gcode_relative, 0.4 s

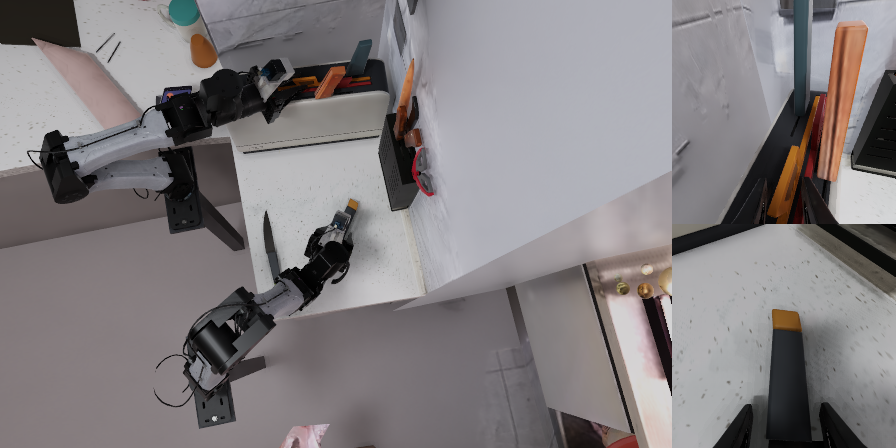R 360 45 17, 45 62 -64, 81 -59 0, 50. L 329 318 290, 91 29 -29, 27 -96 -11, 27. Camera 302 -201 1382, 4 19 -98, 98 -20 0

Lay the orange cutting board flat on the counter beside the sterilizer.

T1 G91 G1 X3.7 Y-0.2 Z4.5 A-12.6 B8.8 C-0.9 S50.1
T2 G91 G1 X0.0 Y0.0 Z0.0 A0.0 B0.0 C0.0 S26.8
